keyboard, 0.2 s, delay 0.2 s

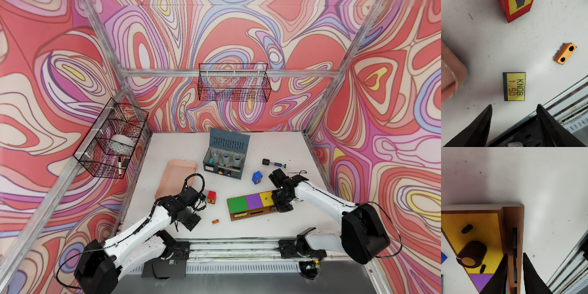R 283 836 301, -1 100 1, 18 1 -98, 21. L -141 828 240, 11 99 13, 76 0 -64, 62. Camera 886, 0 77 64, 100 0 0

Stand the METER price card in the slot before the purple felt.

R> x1
